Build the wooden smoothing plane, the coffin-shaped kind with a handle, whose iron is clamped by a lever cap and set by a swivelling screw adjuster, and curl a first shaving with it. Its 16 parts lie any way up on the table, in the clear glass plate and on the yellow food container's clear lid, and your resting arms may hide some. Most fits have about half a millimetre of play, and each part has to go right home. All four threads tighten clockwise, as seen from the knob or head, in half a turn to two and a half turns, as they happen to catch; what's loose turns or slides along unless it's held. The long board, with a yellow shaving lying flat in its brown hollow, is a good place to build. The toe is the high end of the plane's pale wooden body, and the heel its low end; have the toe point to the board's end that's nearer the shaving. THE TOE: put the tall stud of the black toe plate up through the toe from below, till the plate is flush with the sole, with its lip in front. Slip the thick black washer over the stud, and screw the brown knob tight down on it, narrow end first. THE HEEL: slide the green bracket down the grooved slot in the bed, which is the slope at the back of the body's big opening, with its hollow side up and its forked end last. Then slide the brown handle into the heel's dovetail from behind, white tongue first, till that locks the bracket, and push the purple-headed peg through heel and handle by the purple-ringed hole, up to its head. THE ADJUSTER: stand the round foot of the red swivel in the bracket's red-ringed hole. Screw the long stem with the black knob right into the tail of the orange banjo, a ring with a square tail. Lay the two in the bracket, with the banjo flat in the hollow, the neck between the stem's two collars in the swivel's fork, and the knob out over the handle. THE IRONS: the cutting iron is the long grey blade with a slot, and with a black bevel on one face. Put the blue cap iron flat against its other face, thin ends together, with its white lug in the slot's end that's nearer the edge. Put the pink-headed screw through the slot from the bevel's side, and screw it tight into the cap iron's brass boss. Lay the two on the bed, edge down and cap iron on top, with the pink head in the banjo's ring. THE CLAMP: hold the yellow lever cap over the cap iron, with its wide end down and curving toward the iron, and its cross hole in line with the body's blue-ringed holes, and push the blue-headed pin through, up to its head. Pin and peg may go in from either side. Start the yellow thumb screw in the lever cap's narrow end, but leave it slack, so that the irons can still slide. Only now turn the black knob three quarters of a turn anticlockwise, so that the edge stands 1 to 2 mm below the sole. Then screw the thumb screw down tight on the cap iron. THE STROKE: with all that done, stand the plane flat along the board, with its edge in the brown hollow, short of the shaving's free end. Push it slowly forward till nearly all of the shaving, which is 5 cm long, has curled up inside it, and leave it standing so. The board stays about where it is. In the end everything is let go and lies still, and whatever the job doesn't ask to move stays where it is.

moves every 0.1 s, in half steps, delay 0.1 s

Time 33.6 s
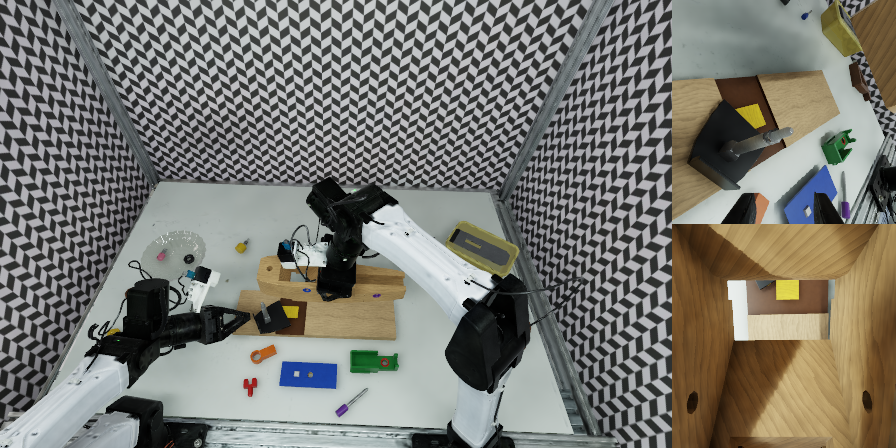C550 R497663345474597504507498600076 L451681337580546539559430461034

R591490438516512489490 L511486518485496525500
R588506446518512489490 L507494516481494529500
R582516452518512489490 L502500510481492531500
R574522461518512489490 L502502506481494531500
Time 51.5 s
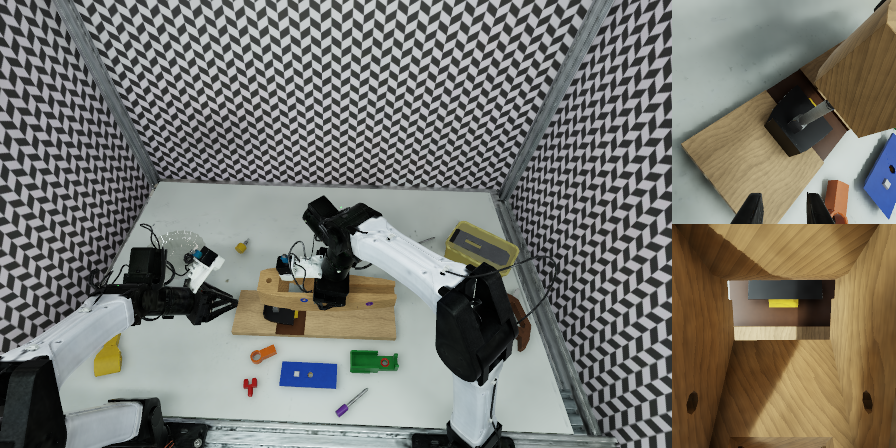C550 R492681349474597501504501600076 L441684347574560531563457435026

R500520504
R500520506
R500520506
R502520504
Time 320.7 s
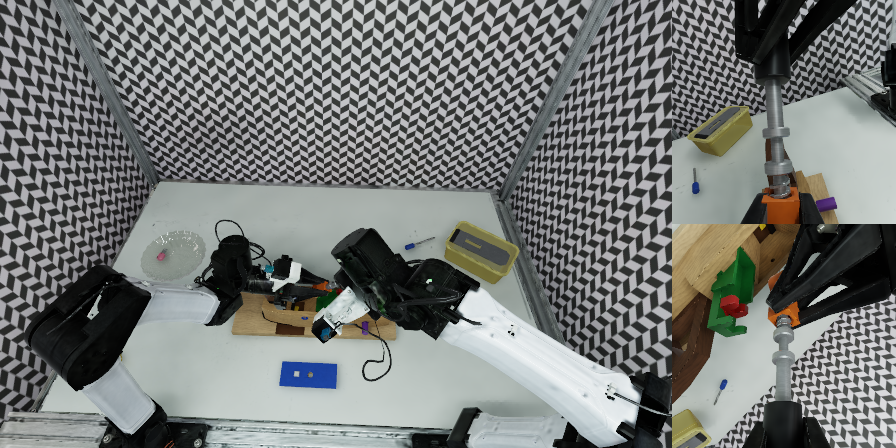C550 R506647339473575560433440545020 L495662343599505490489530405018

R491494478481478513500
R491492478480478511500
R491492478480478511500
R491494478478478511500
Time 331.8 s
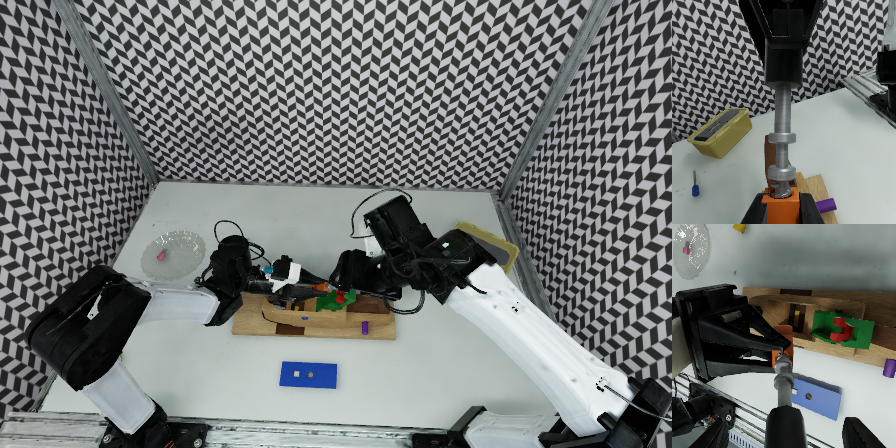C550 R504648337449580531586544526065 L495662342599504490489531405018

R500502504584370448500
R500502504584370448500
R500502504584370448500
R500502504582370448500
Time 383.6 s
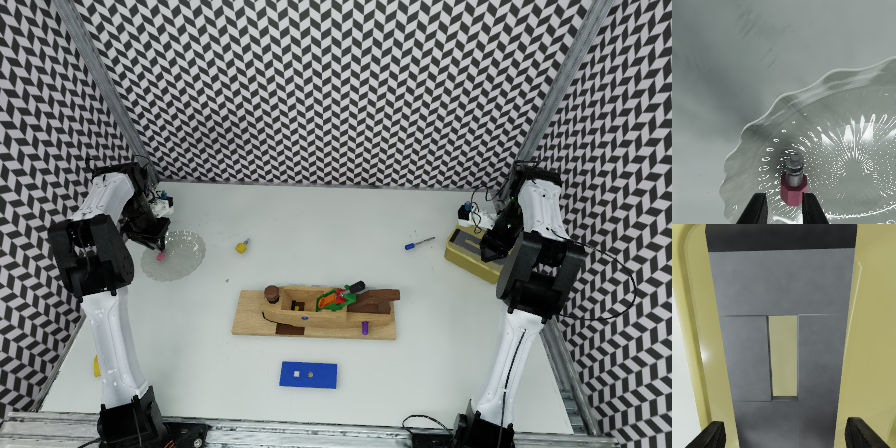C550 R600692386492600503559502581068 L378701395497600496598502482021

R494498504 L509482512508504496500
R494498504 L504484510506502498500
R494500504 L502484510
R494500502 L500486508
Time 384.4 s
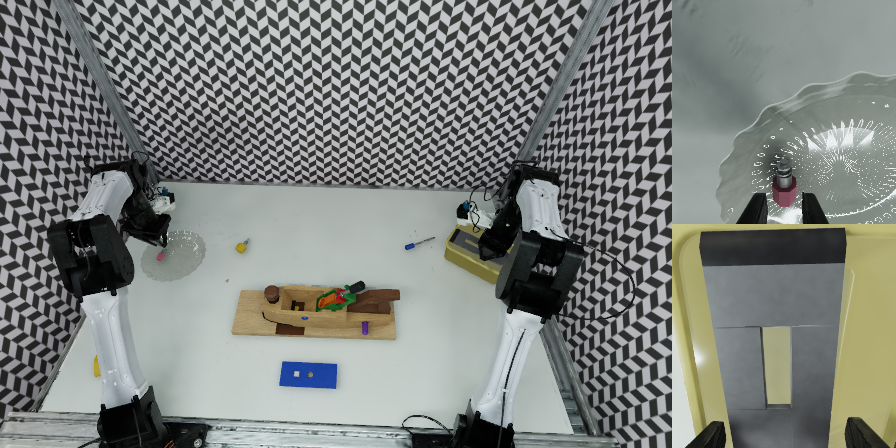C550 R599692387492600505559501581068 L379699397500600498598500481021

hold
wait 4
R498498496 L500514500
R498498496 L502522502500502500500
R498498496 L502526502
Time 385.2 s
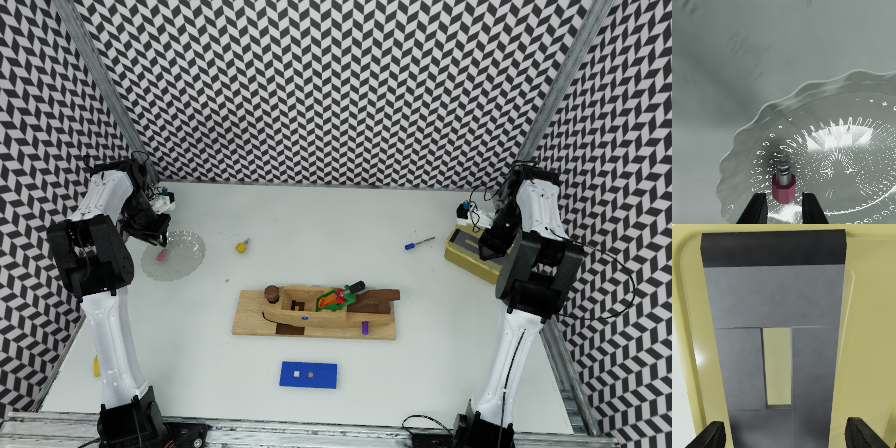C550 R599692387492600505559501581068 L379699397500600498598500481021

R500498496 L502528502
R500498496 L500530504
R500498496 L500526502
R500498496 L500528502
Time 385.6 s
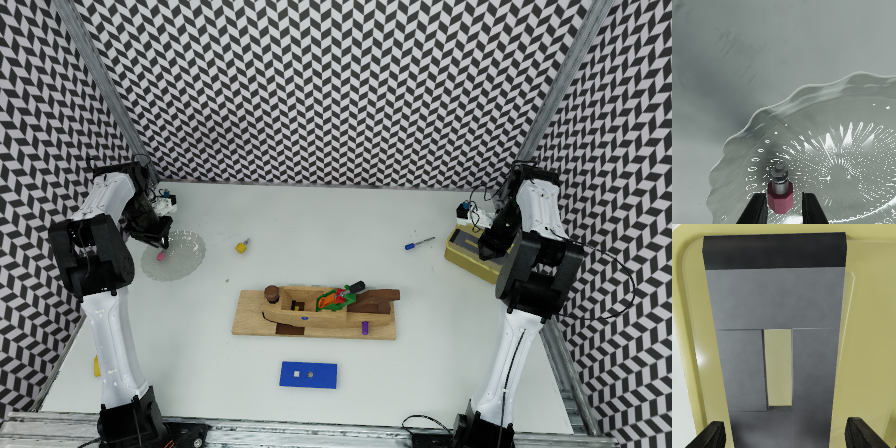C550 R599692387491599505559501581068 L380701396500600498598500480021

R500498496 L498528502
L498526502
L498528502
L498530502
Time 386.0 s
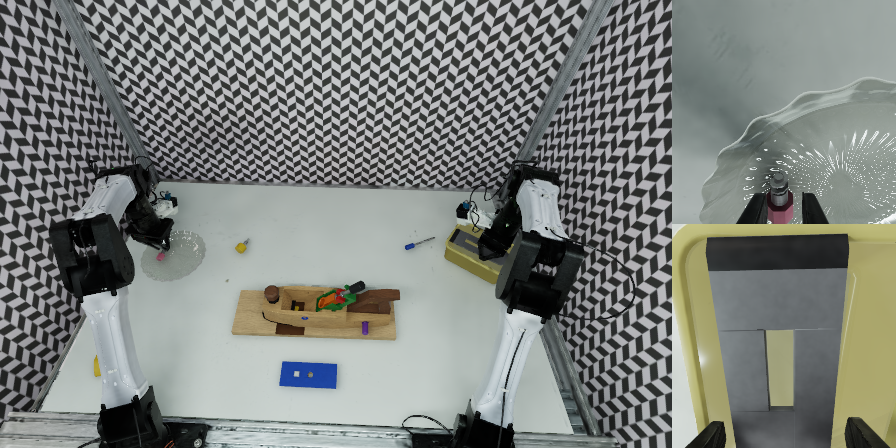C550 R598692387491599505559502581068 L380703397500600498598500480021

L498528500
L498524500
L498520500
L500520500
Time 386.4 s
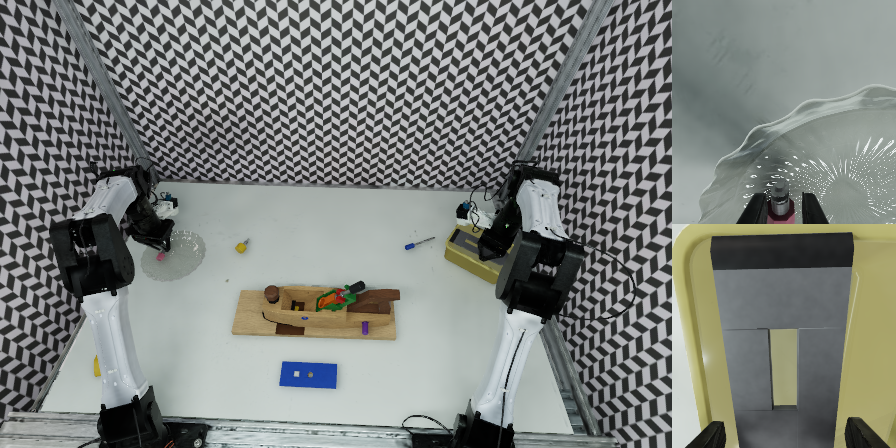C550 R598692387491599504559502581068 L380704397500600499598500480021

L500520498
L500516498
L500514498
L500510500
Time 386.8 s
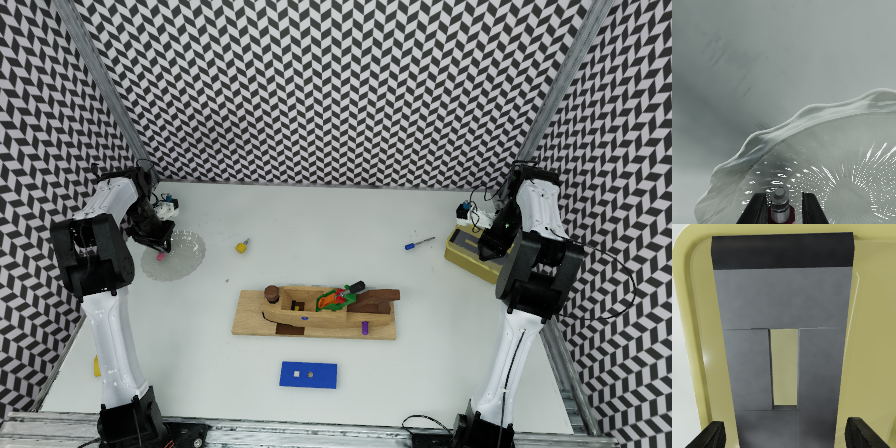C550 R598692386491599504559502581068 L380705397500600499598500480021

L500508498
L500508498
L500508498
L500508498
L500506498
L500506498
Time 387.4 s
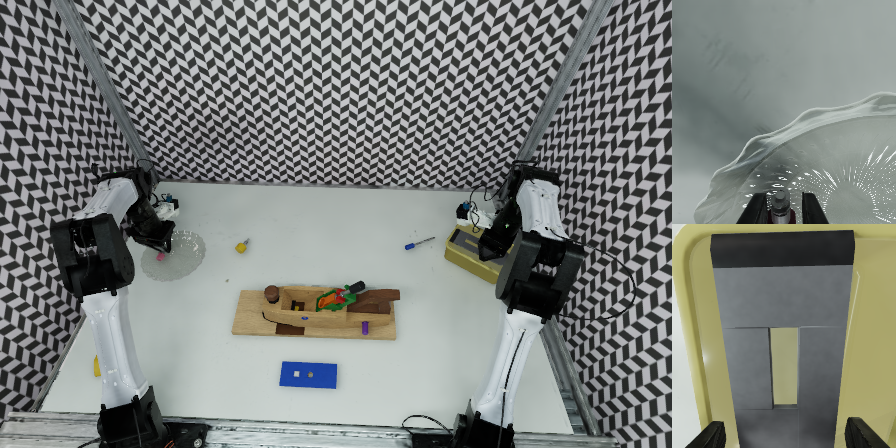C550 R598692386491600504559502581068 L380705397500600499598500480021

L500506498
L500506498
L500506498
L500506498
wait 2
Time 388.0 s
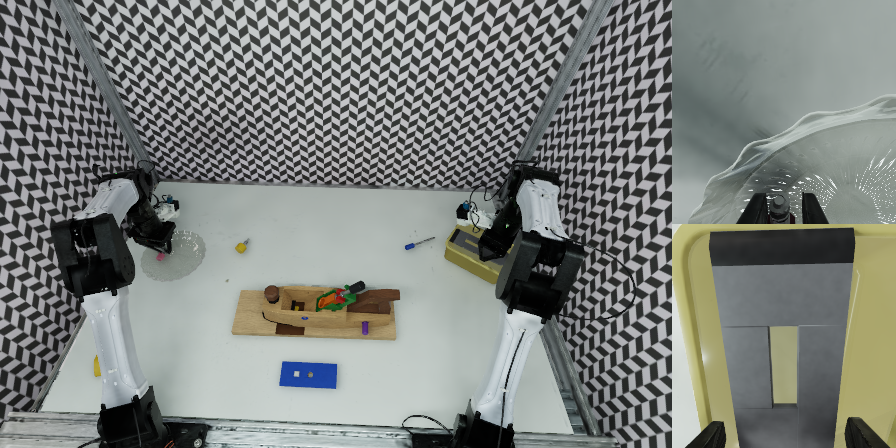C550 R599692386491600504559502581068 L380706397500600498598500480021

R500500502500498500460 L500498500500500500479
R500500502500498500460 L500498500500500500479
R500500502500500500460 L500498500502500500491
R500500502500500500460 L498498502502500500491
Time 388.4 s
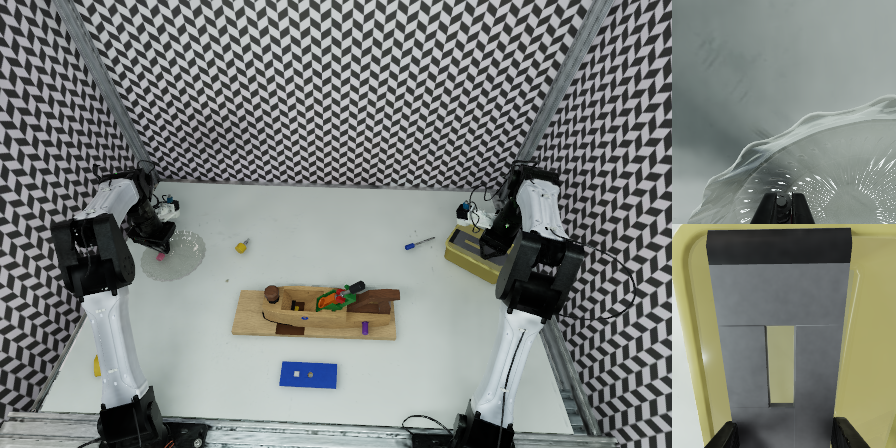C550 R599692386491600504559502581052 L380706397500600498598500480010

R500500502500500500460 L500498500500500500491
hold
hold
hold
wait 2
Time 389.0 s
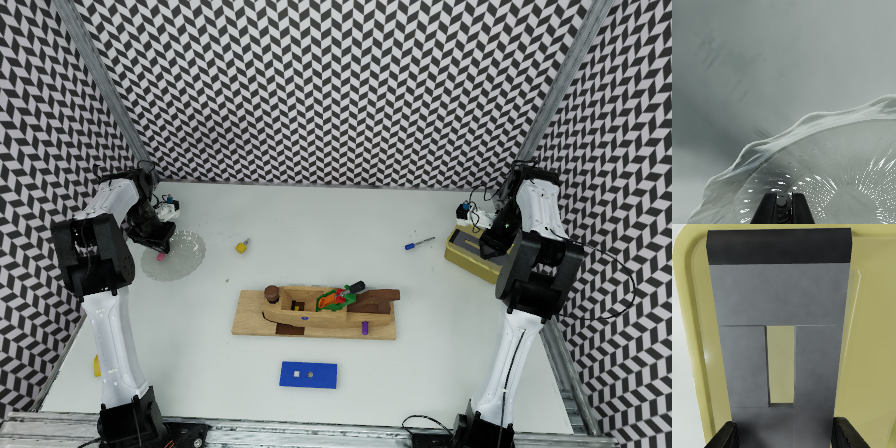C550 R598691386491600504559502581052 L380706397500600498598500480010

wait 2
R502504500
hold
L500490502
L498482502
R502494500 L498456502
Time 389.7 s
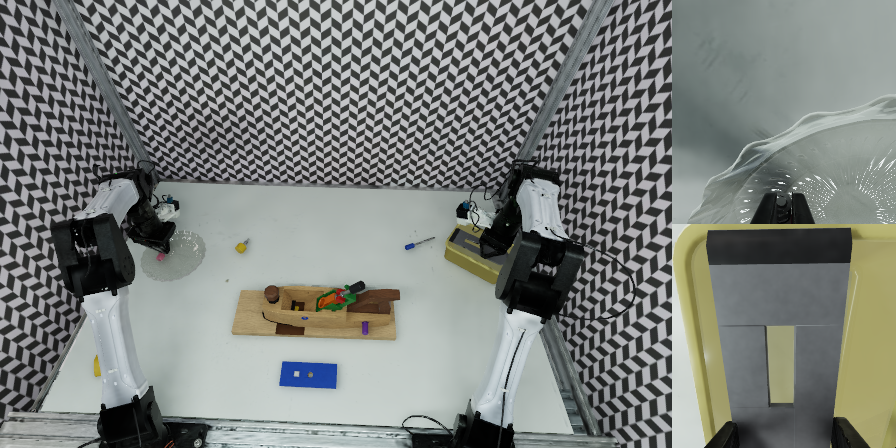C550 R598691386491600504559502581052 L380706397500600498598500480010

R502484500 L500434500
R502474506 L502416492504500502491
R504472508 L505410480502498502491
R502482506 L505414474502498500491
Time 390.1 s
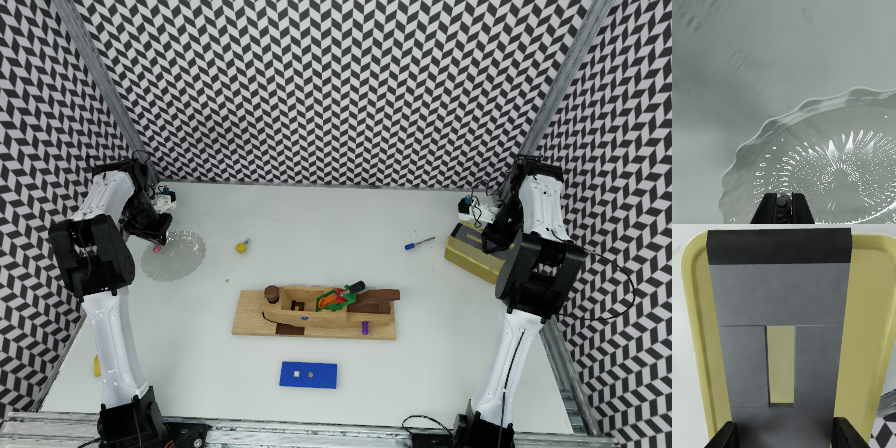C550 R599685389493599509559497581052 L379699397500600499598500480010

R478494507494498502490 L507394472510498504491
R456498510494496502490 L509382468518498505491
R445496514496494502490 L508384464520498505491
R433488519500494502490 L512394453520496505491
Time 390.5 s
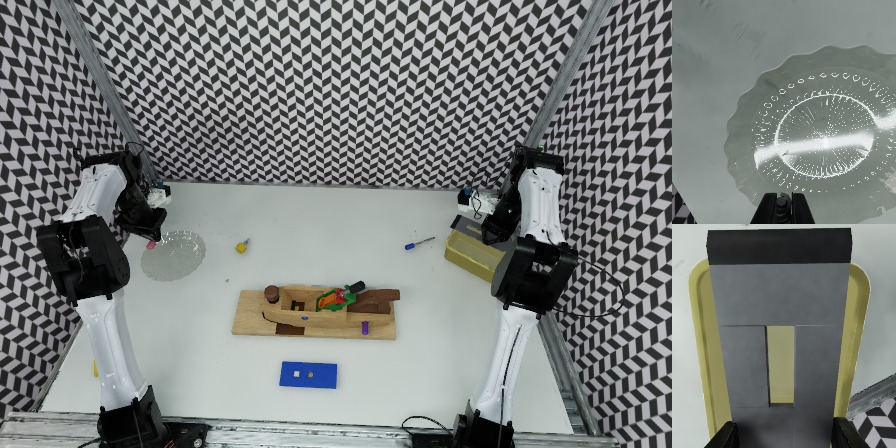C550 R595681392493599510556496583052 L381685393499600504598502480010

R428486511500496502490 L514408449520496505491
R434488505498498502490 L514426449518496503491
R430478501502498500490 L514428451524496505491
R428468499504498500490 L514430449528494505491
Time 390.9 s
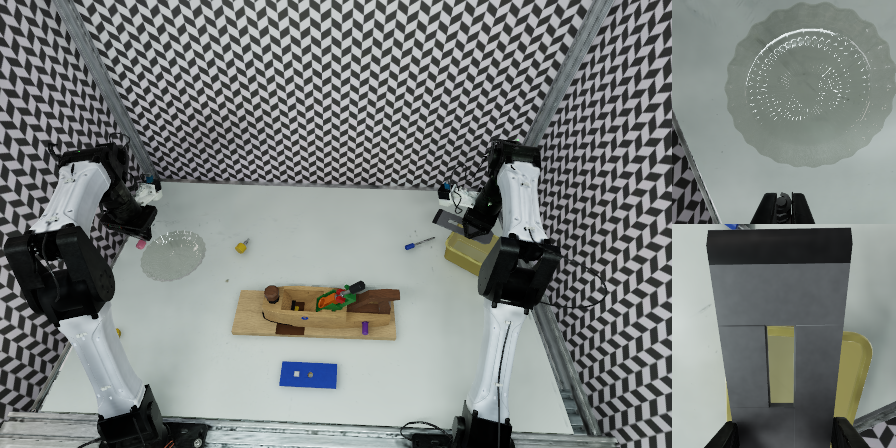C550 R584680395493599509552496585052 L383674383497599510598505481010

R432460499 L514436449528494505491
R430450501510498500490 L516438447530494505491
R430450497510498500490 L516448445532494505491
R434450493510498500490 L518460443528494505491
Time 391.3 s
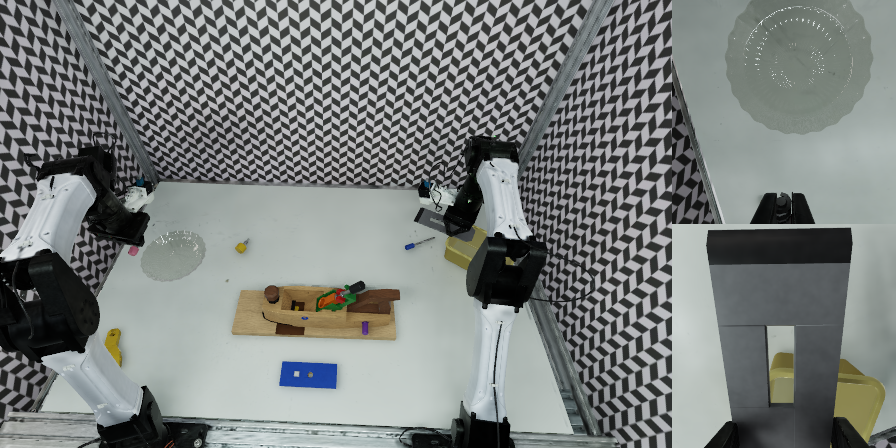C550 R571676395492599510548495587052 L386667371495598519598509482010

R429452489508498502490 L514466455528494505491
R425456487508498502490 L511472470526496503491
R433464487 L509482480522496503491
R429466483506498502490 L516494489514502499491
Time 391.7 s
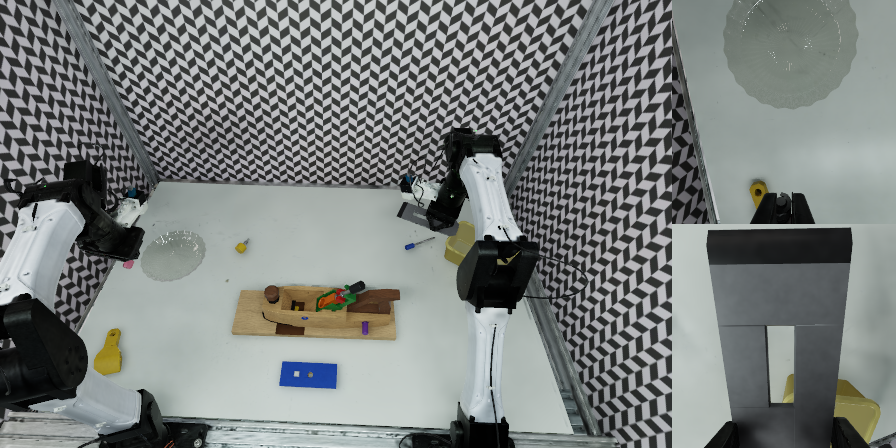C550 R559671394491599512545493589052 L388664362493596527598512484010

R427462481506498502490 L524502497510508496491
R435464481506498502490 L528506503508512494491
R431462479508498502490 L544514494504520490491
R431462475506498502490 L555518486501528486491
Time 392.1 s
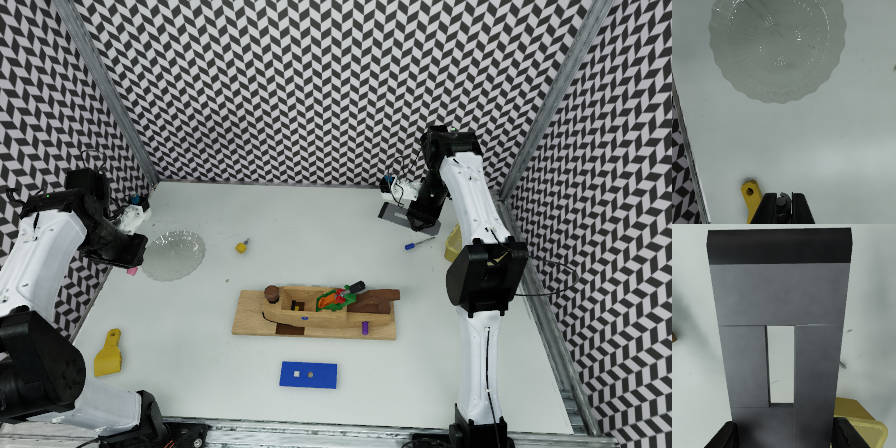C550 R547668391490599513541492591052 L391667360496597526598509481010

R437466475506500502490 L557518483501528486491
R433466473506498504490 L561520479499530484491
R433466469506498504490 L565522475499532482491
R441468471506498504490 L561520475499530482491
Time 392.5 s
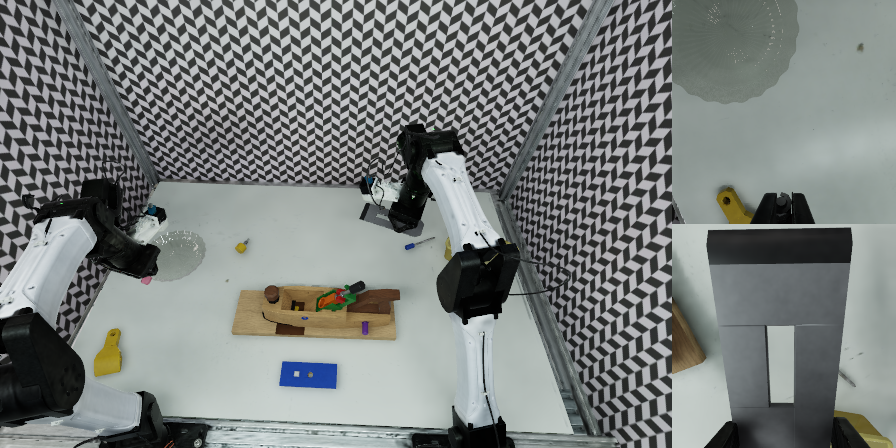C550 R535664387489598514537491592052 L400672357507598521594500467010

R436468467506498504490 L563518469497532480491
R434468465506498504490 L567518465497532478491
R440472467506498504490 L562516463497530478491
R436472463506498506490 L566518455497532476491
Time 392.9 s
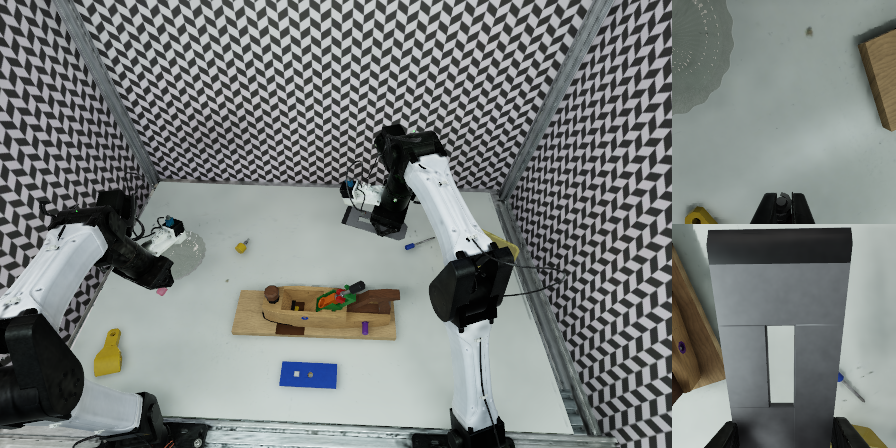C550 R524661382488598514533491594052 L408677352518597514588490454010

R436472459506498506490 L566516451497532476491
R442472465506500506490 L562514453497530476491
R438472463508498506490 L564512451495530476491
R438474459508498506490 L566514447495532474491
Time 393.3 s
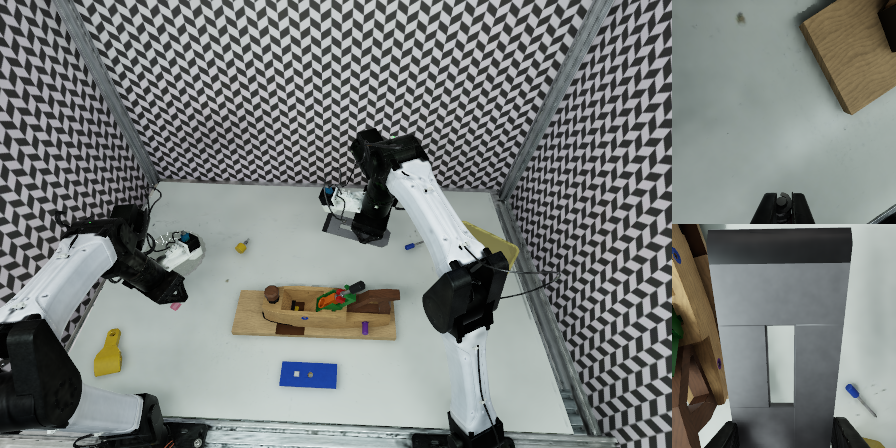C550 R513658375486598514529491595052 L416681346529595507579480442010

R446476460506498506490 L562512447495530474491
R444476456506498508490 L562510443495528472491
R444478452506498508490 L561508439495528470491
R450482456506498508490 L557506441495526470491
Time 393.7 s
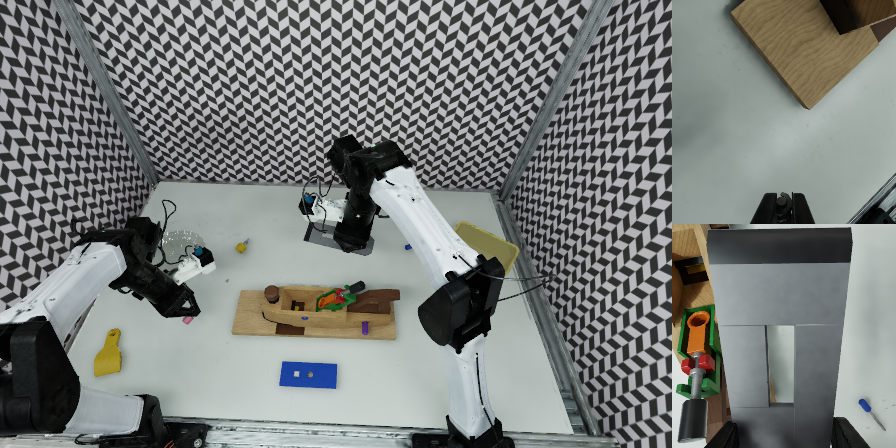C550 R504657366484598513525492597052 L424685338539592498568469433010

R446482450506498508490 L559504435495528468491
R444482448506498508490 L559502431495528466491
R450486454506498508490 L557500433495526468491
R450490448506498508490 L557498429493526466491
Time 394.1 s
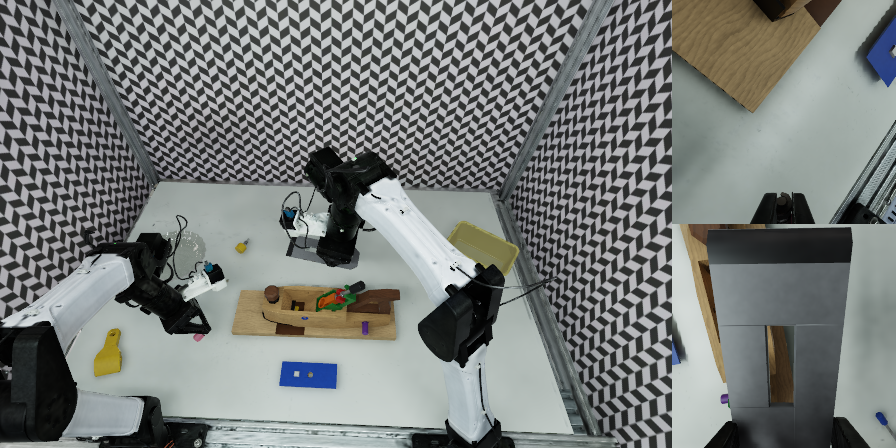C550 R495656356483598511520492598052 L432687329549586488554459426010

R454494446504498508490 L557496427492526464491
R458494450504498508490 L551496430493522466491
R458498446504498508490 L543492438493518470491
R459506444504498508490 L538488446495516472491
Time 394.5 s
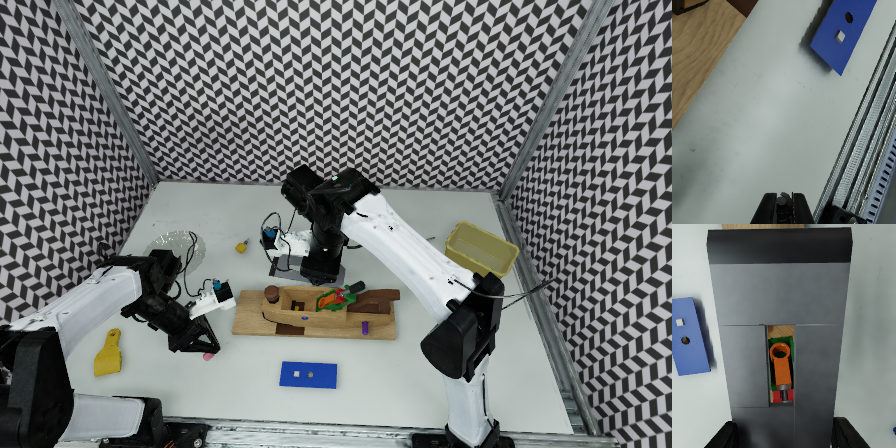C550 R488657346482598509515493599052 L438689320557579478539450423010

R464508448504498508490 L532488455495512476491
R468518447502498508490 L524488465495508480491
R472526447502498506490 L517486475497504486491
R476528453502500506490 L513486481497502488491
